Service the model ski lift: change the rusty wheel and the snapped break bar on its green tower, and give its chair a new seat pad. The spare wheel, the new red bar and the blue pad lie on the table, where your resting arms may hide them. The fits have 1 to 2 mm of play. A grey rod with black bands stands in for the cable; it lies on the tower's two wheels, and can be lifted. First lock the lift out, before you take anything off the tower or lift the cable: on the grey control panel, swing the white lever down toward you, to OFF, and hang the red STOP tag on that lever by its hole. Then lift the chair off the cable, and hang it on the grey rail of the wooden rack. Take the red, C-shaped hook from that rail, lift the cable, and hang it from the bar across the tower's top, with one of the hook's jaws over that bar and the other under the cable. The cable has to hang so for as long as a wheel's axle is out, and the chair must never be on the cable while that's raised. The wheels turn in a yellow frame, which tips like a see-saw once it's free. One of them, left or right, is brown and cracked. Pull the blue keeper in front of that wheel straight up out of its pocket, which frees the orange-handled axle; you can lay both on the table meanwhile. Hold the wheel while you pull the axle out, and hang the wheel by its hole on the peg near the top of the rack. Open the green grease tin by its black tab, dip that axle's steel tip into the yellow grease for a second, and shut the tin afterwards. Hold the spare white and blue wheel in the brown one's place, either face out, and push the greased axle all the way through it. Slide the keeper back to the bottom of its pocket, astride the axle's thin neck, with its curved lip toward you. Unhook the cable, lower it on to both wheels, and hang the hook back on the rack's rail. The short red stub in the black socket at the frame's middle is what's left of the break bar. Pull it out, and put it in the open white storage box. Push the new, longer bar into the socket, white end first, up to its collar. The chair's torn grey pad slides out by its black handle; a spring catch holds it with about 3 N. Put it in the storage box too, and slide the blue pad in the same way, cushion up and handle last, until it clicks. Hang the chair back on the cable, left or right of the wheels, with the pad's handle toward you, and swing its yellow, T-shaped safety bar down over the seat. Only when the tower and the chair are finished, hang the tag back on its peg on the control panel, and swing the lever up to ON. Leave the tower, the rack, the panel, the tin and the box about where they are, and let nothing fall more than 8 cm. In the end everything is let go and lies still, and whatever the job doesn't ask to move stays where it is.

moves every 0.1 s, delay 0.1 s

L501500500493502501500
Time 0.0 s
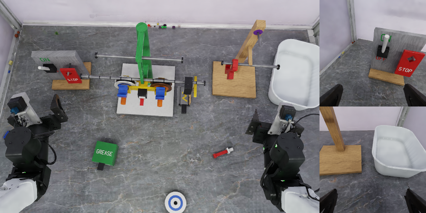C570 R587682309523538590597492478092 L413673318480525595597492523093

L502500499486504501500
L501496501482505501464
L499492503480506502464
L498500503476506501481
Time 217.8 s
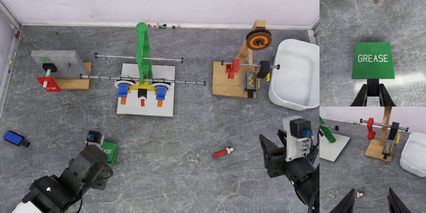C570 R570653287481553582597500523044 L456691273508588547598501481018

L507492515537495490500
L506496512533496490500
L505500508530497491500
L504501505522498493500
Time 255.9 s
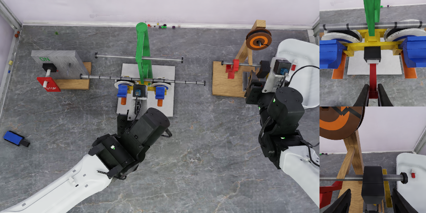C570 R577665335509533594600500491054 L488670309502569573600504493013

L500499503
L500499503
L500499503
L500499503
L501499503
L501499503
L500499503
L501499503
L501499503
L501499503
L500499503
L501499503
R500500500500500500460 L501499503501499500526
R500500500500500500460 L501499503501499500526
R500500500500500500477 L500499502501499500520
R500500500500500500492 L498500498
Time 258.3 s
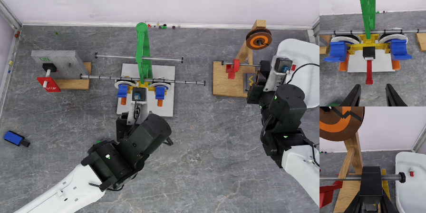C570 R577662333509535593600499491022 L491659303508565576599499489038

R500495452500506501490 L443497472502511503500
R502494452500509501490 L436502473502513504500
R487487454503510500490 L440500475503516502500
R473481455506510500490 L446497475505519500500
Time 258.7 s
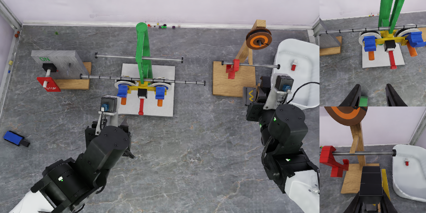C570 R574662318512537592599499487022 L468657297512563577599501483038

R462482454507510501490 L450499475504519500500
R462486453507511501490 L453503474503519500500
R466495454506513500490 L458503478503515500500
R467501455505514500490 L460506480502512500500
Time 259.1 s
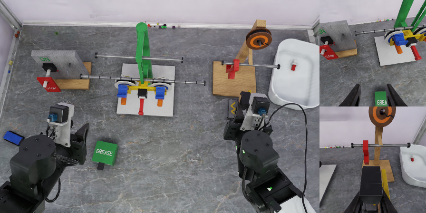C570 R553658305511532594599499489022 L445653294517555582598501478038

R467502456506514500490 L473509482500510500500
R467502457506514501490 L483512484498509500500
R468503457507513501490 L500513487497509499500
R466502458508512501490 L509514489497509499500
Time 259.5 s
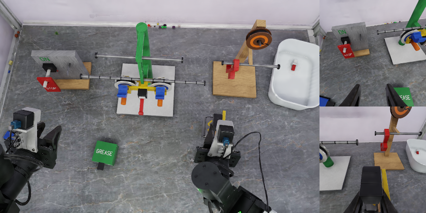C570 R535662291513530595599498487022 L434652292518553583597503477038

R470503461509511501490 L511509493497507498500
R473505464508509499490 L509503496498505498500
R481504469508509499490 L507502497498504498500
R485502473509508498490 L506500496499503498500
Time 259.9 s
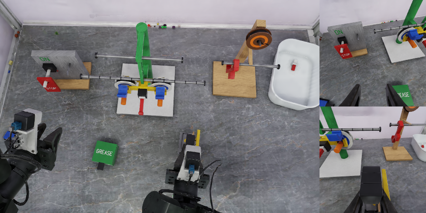C570 R518666279514528595599500486022 L435652292521553582596502474038

R489501477509507498490 L506500495499503499500
R491501479509506497490 L506500495
R489502481508504497490 L506500495
R485503483508503498490 L506499495
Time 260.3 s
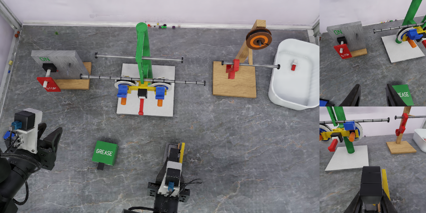C570 R509671272517526595598503482022 L435652292521553582596503473038

R491508488508502498490 L506500495
R498512493508501497490 L506500495
R508513497507500494490 L506500495
R512515499506500492490 L506500495
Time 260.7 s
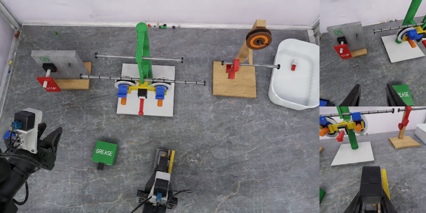C570 R504676269517523596598506481022 L435652292521553582596503473038

R513514499503500492490 L506500495
R512513499501500491490 L505500496
R513507502499501493490 L504501497
R515502506498503494490 L503501498
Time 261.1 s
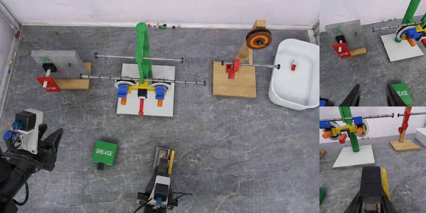C570 R504676269516518597598506483022 L435653291522555581596502472038

R514502505498503494490 L502500499
R514502505498503494490 L502500499
R513502503498502493490 L502500499
R512502502498502493490 L502500499
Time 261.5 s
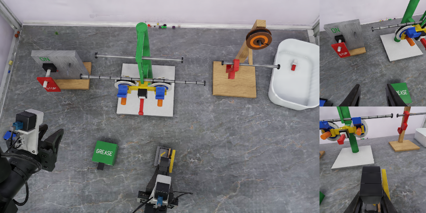C570 R505676270517518597598507482022 L436653291523555581596501472038

R512502502498502493490
R512502502498502493490
R512502502498501493490
R512502502498501493490
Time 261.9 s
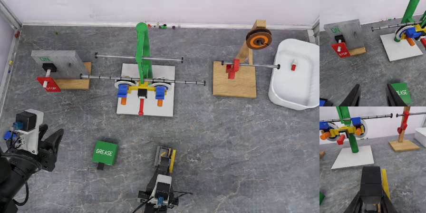C570 R505676270517518597598507481022 L436653291523555581596501472038

R512502502498501493490
R511502502498501493490
R511502501498501493490
R511502501498501493490
R511502501498501493490
R511502501498501493490
R511502501498501493490
R511502501498501493490
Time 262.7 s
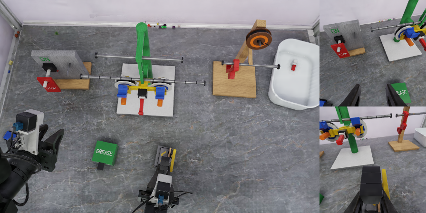C570 R505676270518518597598506481022 L436653291523554581596501472038

R509502500498500494490
R506502499498500495490
R502501499498500497490
R500501499
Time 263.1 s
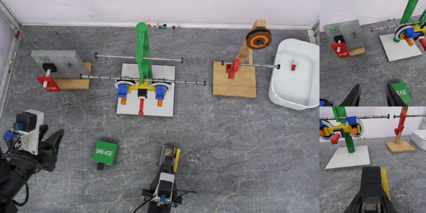C570 R508676270519518596598502480022 L436653291523554581596501472038

hold
R499501499
R498501499
R498501499
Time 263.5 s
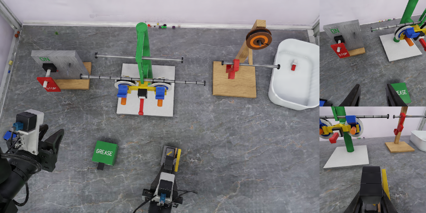C570 R508677270520519596598501480022 L436653291523554581596501472038

R498501499
R498501499500499500531
R498501499499499500531
R497499499500499501521
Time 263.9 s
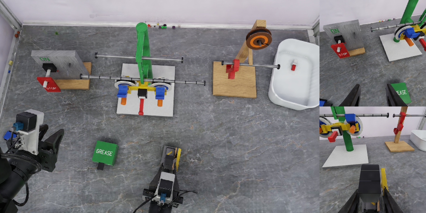C570 R510678270521521596598498479051 L436653291523554581596501472038

R493494499502499503500
R492492499504499504500
R491491499504499504500
R491497498495498503500
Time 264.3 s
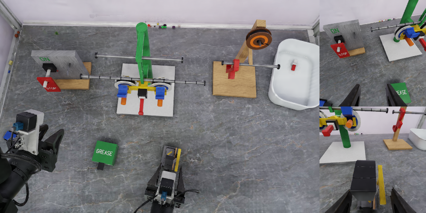C570 R510679270522522595598496479051 L436653291523554581596501472038

R490503497486498503500
R486498497480498507500
R483489498478498511500
R484485498477498510500
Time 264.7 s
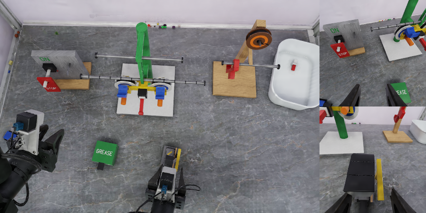C570 R511681269522540589597493479051 L436653291523555581596501472038

R486484497477497508500
R489487496476497506500
R491489495476497506500
R490488495476497507500
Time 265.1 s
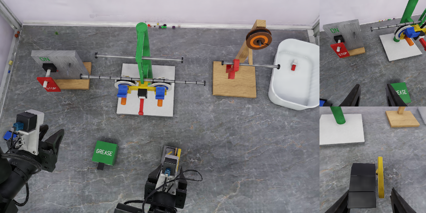C570 R510679269520563575598494479051 L436653291523555581596501472038

R489486495476497508500
R488485496476497508500
R488484496477497509500
R488491496476497507500
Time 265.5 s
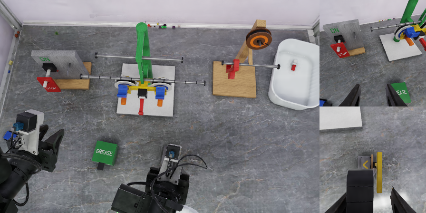C570 R510678268517582555598494479051 L436653291523555581596501472038

R489497495475497505500
R487495499478498505500
R486494503480498505500
R487495504486498505500
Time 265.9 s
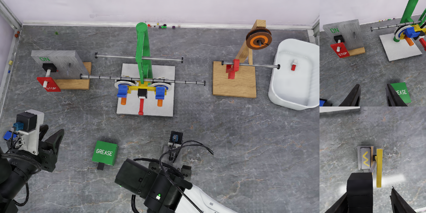C570 R510676268513594532597494478051 L436653291523555581596501472038

R488495505491498505500
R488496503496498504500
R487496504500498503500
R487493506505498504500
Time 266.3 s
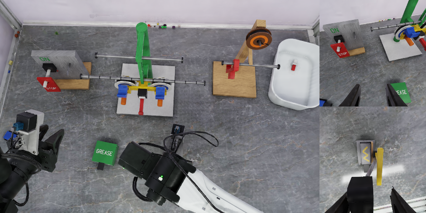C570 R510676268511597522597494478051 L436653291523555581596501472038

R488489509508498505500
R488489509508498505500
R488489509508498505500
R488489509508498505500
R488489509508498505500
R488489509508498505500
R490489509508498505500
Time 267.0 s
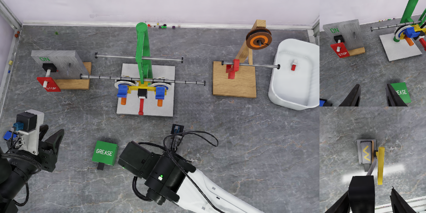C570 R510675268509597523598496478051 L436653291523555581596501472038

R493491507506499504500
R495494504504499502500
R496498502
R497499501
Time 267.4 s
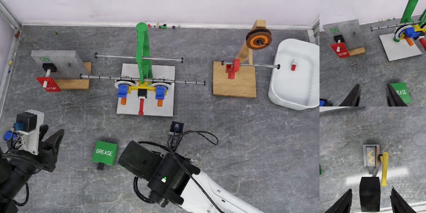C570 R509673270507596528598500479051 L436653291523555581596501472038

R497500501
R497500501
R497499501
R497500500
R497500500
R497500500
R497500500
R497500500
R497500501
R498500501
hold
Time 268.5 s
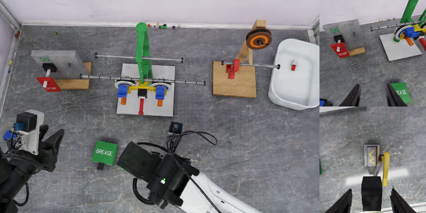C570 R508673270506596529598500479051 L436653291523555581596501472038

hold
R499500501500500500462 L501504498502493499500
R499500501500500500462 L502509496504487498500
R501501495492498498479 L514513492504486498500
R503501490484496496493 L520512491505487498500
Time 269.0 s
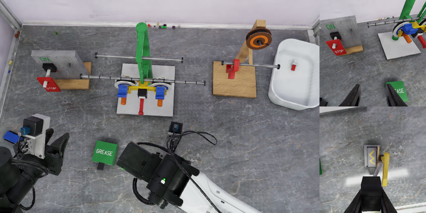C570 R508673270506596528598500480022 L441658288522555581596500473038

R505498498477496497492 L525509492506488497500
R508498507472498498492 L524511492506486496500
R509499518472501500490 L524513493506485496500
R507499521473501502490 L525513493506484495500
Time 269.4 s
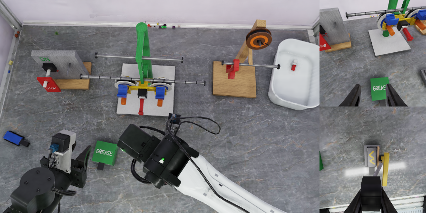C570 R508670275505599511598498481022 L455664281524553581596499472038

R503503516477500503490 L529515492506485494500
R501507511481500503490 L533516490506485493500
R504517501486499499490 L541514488506486492500
R505525497490499497490 L547511487507487491500
